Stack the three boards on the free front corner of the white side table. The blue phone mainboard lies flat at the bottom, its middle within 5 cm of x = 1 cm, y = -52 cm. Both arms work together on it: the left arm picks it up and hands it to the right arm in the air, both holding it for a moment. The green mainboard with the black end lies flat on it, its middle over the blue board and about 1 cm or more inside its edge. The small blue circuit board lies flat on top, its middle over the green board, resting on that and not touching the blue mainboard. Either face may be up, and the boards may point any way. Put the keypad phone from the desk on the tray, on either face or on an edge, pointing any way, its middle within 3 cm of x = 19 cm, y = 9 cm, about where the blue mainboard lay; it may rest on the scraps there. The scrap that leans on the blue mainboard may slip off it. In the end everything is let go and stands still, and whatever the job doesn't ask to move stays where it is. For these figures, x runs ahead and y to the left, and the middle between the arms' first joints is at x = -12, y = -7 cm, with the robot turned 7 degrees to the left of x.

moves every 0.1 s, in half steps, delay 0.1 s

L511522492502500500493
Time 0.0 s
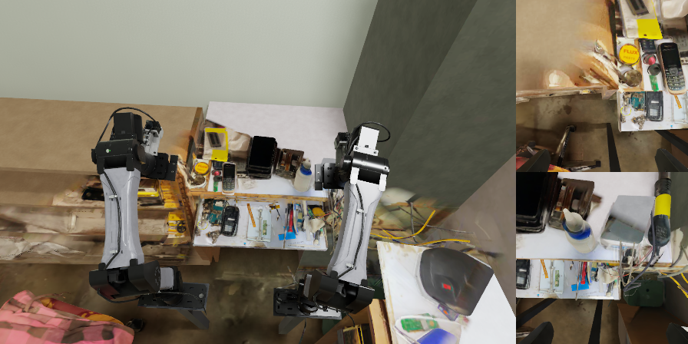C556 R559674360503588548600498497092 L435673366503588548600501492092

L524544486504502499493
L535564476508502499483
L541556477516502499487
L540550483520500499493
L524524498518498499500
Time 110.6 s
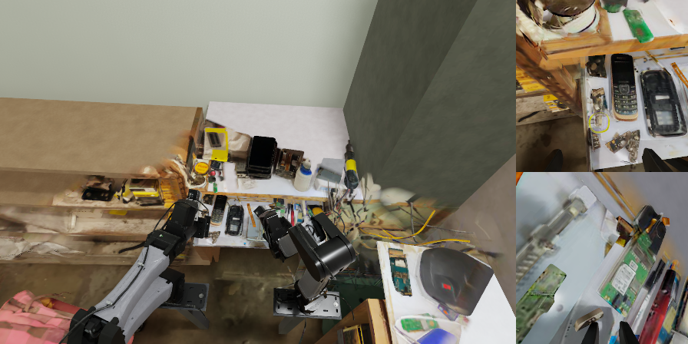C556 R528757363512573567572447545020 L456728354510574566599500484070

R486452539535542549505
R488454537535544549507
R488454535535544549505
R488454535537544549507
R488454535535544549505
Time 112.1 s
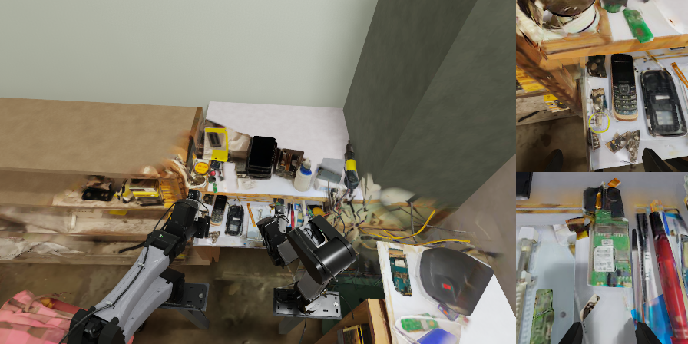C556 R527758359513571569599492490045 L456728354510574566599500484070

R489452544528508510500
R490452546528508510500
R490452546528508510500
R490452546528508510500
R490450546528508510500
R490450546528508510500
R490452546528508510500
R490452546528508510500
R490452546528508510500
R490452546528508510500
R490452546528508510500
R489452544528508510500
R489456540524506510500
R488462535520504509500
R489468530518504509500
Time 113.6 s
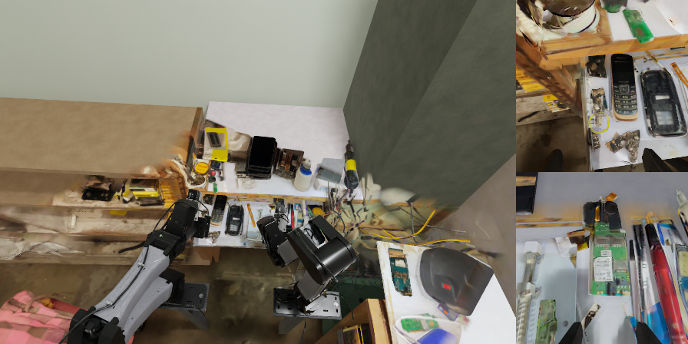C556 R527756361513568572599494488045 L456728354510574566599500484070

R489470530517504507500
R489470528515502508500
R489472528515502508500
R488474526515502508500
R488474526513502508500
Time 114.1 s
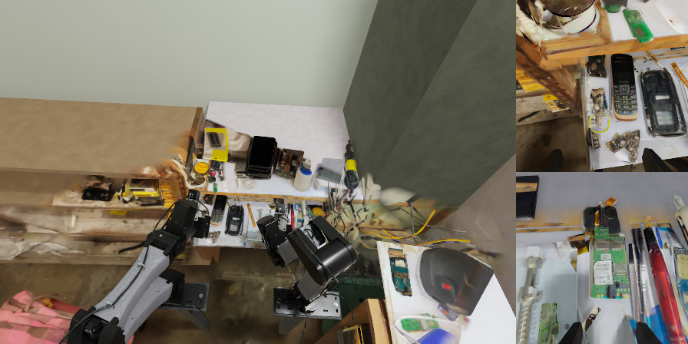C556 R527755361514567573599494487045 L456728354510574566599500484070

R490474526513502508500
R490476524513502506500
R490476524513502506500
R488480526513502506493
R489486528513502506493
R489486528513502506500
R488494526511500506492
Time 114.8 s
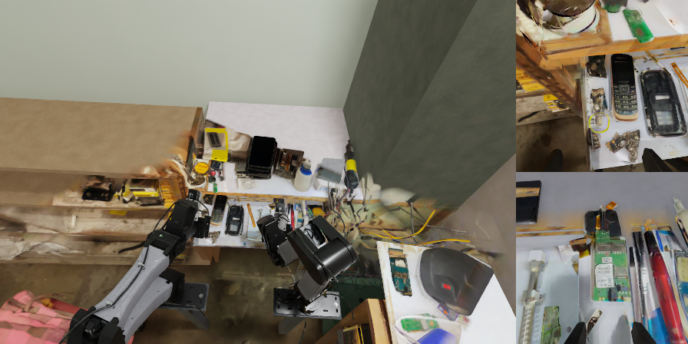C556 R527755362513566574599495487039 L456728354510574566599500484070

R489498528511502506492
R488496526511500504500
R490492524511500504500
R488484526511500506500
R490486524511500504500
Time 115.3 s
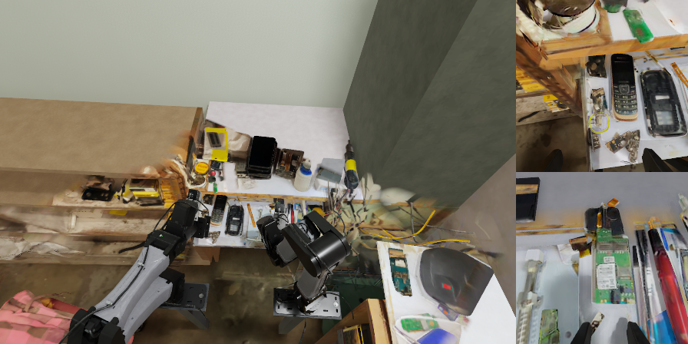C556 R526756363513566574599495486031 L456728354510574566599500484070

R491488522509500505500
R491488522509500505500
R491488520509500505500
R491488520509500505500
R491488520509500505500
R491488520509500505500
R491488520509500505500
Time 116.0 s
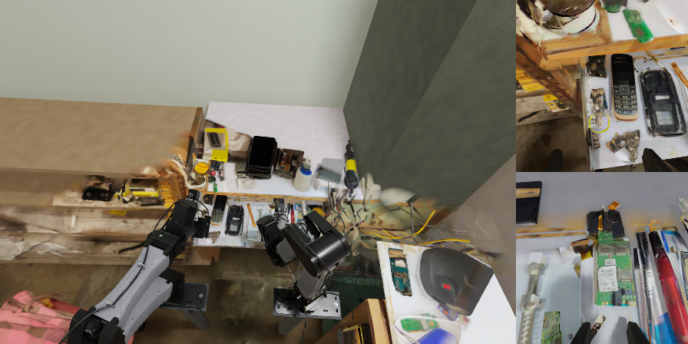C556 R526756363513565575599496486031 L456728354511574566599500484070

R493490517507500503500
R494492515
R494494511
R494494511
R495496509
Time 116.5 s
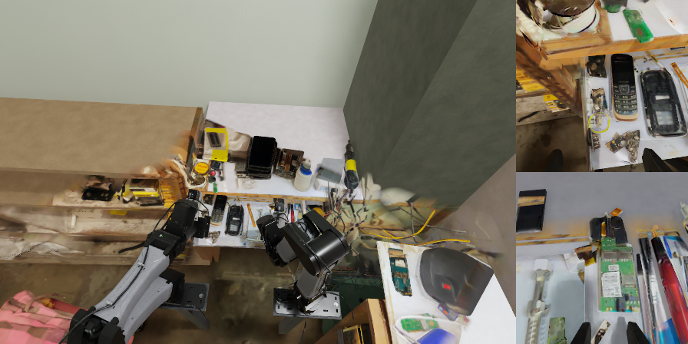C556 R525755364512564576599498486031 L456728354511574566599500484070

R495496509
R495496509
R495496509
R495496509
R495496509
R495494509
R495494509
R495494509
R495494509
R495494509
R495496509
R495496509
R497496507
R497498505
R499498504
R493498509504498501500
R490500514507498503500
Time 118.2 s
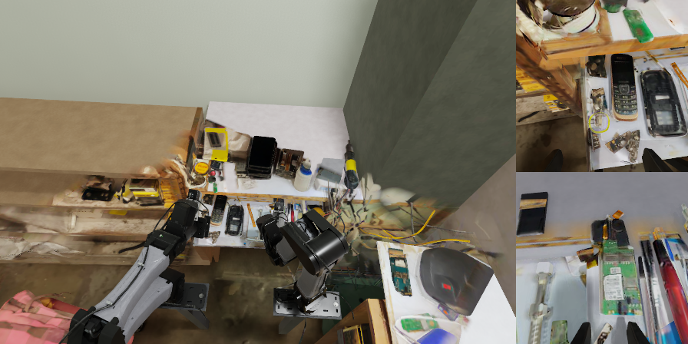C556 R525755365512563577599498486031 L456728354511574566599500484070

R490506514507498503500
R492510513507498503500
R494512511504498501500
R495514507
R497510505502496500500
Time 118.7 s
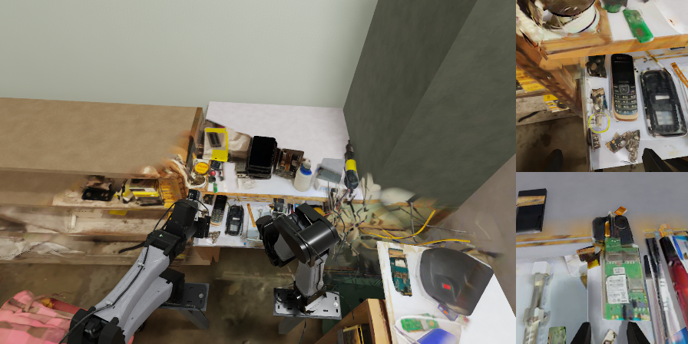C556 R524758366511562578599499486031 L456728354511574566599500484070

R496508501498494498500
R499508496495494497505
R503506495495492497505
R507506495496492499508
R507508493496492499505
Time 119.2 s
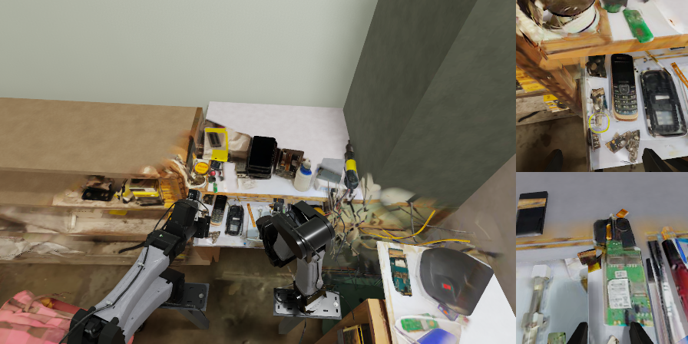C556 R524758367511561579599500486036 L456728354511574566599500484070

R508506488496492499508
R508508487496492499506
R512510484496494499509
R513508484496494499506
R511510482494496499500
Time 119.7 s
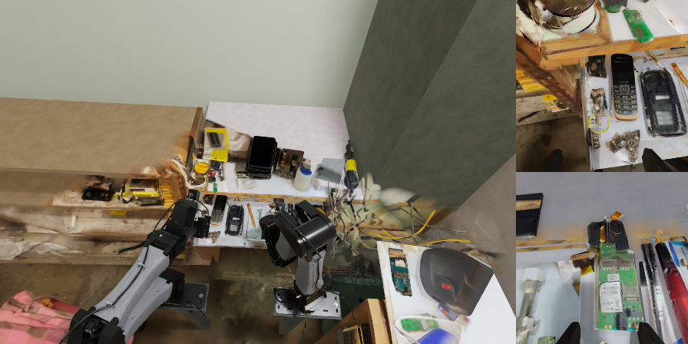C556 R526758367511561579599500487050 L456728354511574566599500484070

R509512482493496497500
R506512485494496499500
R506512485494496499500
R505512483494496499500
R503512483494496499500
R503512483494496499500
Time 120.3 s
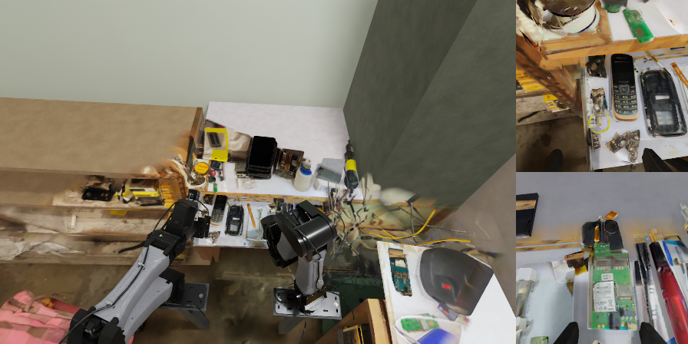C556 R527758367512561579599499486051 L456728354511574566599500484070

R503512483494496499500
R503512483494496499500
R503512483494496499500
R502510486494496499500
R502510488493496497500
R502510489493496497500
R502510489493496497500
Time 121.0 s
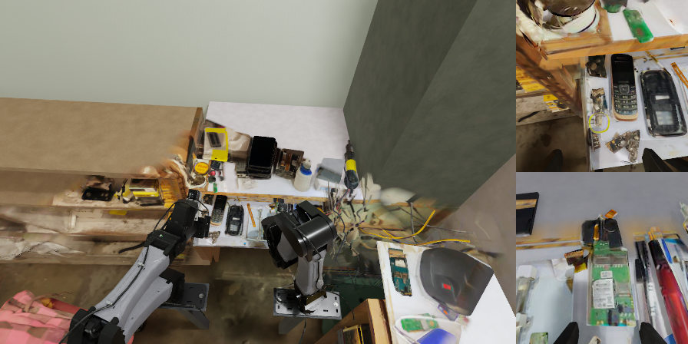C556 R527758367511561579599500486051 L456728354511574566599500484070

R502510489493496497500
R502510489493496497500
R504510489493498497500
R504510489493498497500
R504510489493498497500
R502510489493498497500
R502510489493498497500
R504510489493498497500
R504510489493498497500
R504510489493498497500
R504510489493498497500
R502510489493498497500
R504510489493498497500
R500504500499496496500
R498498511504494497500
R498498511504494497500
R498498514506496497500
R497498519508496499500
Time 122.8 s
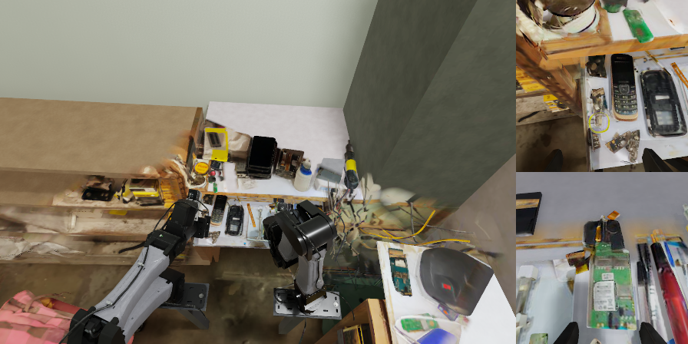C556 R527758367509560579599500489051 L456728354511574566599500484070

R500498522508498499500
R500498524508498499500
R500500524508498499500
R500502524508500499500
R501506518504500497500
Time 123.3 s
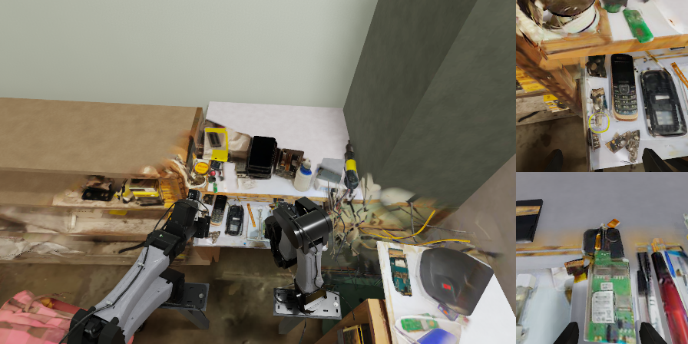C556 R528758369509557582599500490051 L456728354511574566599500484070

R504510510497502496500
R501510508
R501510506
R501510506495502497492
R501510506495502497492
R501510506495502497484
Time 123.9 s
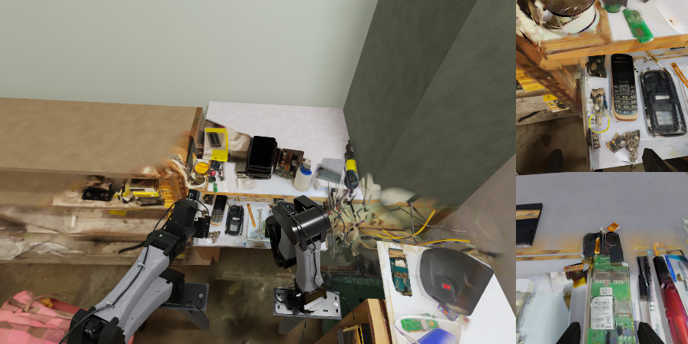C556 R528758370509556582599500490046 L456728354511574566599500484070

R503510506497502496484
R503510504497502496484
R504510501497502496487
R504510501497502496492
R504510501497502496492
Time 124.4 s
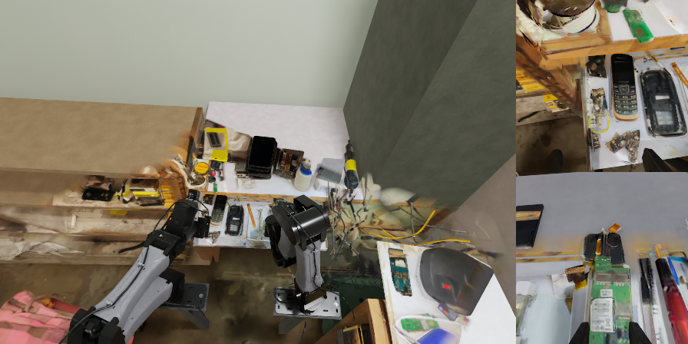C556 R528758371508556582599500490033 L456728354511574566599500484070

R504510501495502497492
R504510501
R504510501
R504510501
R504510501
R504510499
R504510497
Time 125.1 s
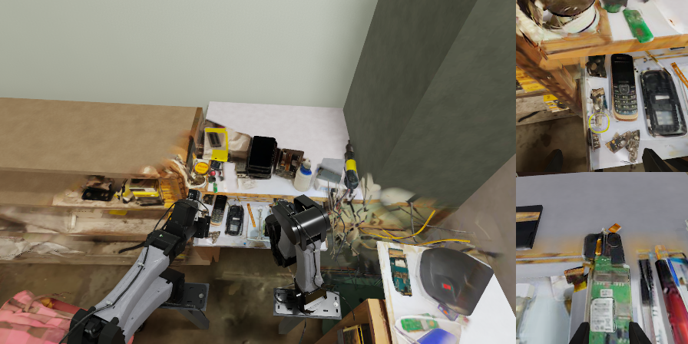C556 R528758371509556582599500489033 L456728354511574566599500484070

R504510497
R504508497
R504508497
R504508497
R504508497
R501496496500502498490
R501482492
R500468486502502498490
R501454484504504497490
R500446465504506499490
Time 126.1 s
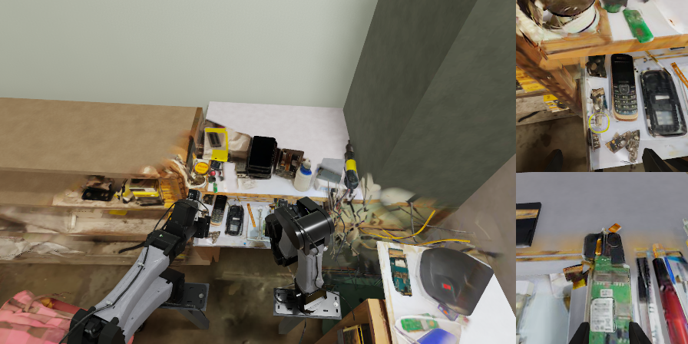C556 R528757370509558581599498490033 L456728354511574566599500484070

R498438452502506502490
R503436433498510502490
R511440421492514503490
R525444409484518503490
R540446398476520500490
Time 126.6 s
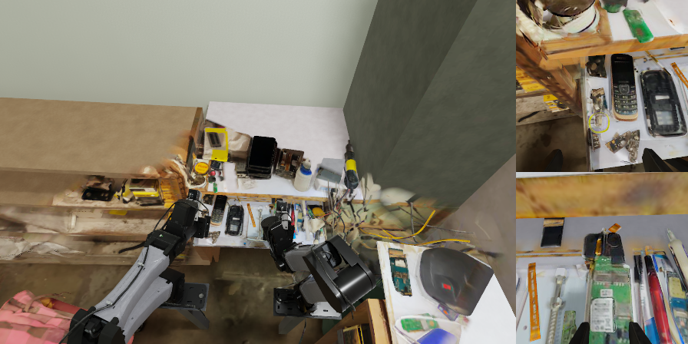C556 R526743361507558581600500492033 L456728354511574566599500484070

R555432402473524498490
R560414409473524498490
R578406420475526498490
R593406426475526496490
R603404438477524498490
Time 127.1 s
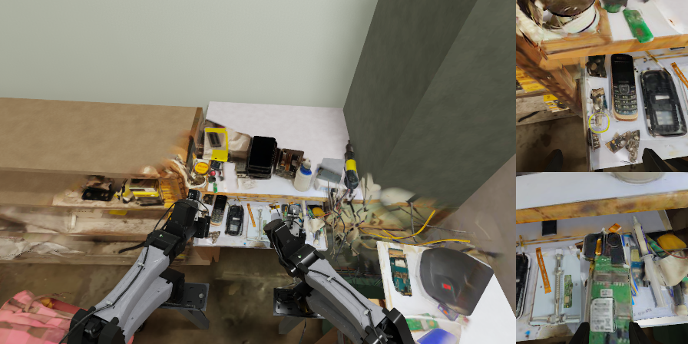C556 R533726346513568572598501482033 L456728354511574566599500484070

R601400449480518501490
R593402452484510503490
R585406453487502504490
R566426457492492503490
R549440465500482502490
